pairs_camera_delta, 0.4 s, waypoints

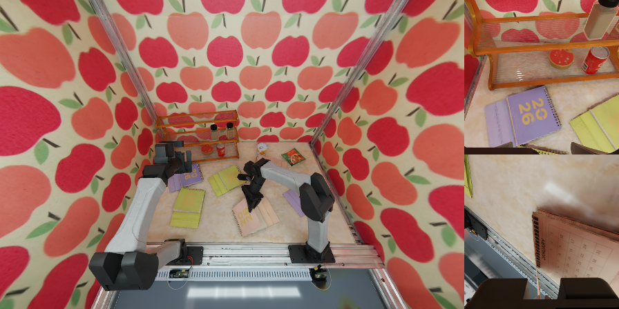R 94 279 685, -39 88 28, 78 15 61, 5. L -248 68 695, -3 -15 99, 100 -3 2, 73. Camera 799, -1 -65 -76

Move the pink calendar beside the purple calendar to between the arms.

R: position x=-7 y=-6 z=+4 rotation rx=-3.9 ry=+2.6 rz=+7.7 grip=-5 | L: position x=+0 y=+0 z=+0
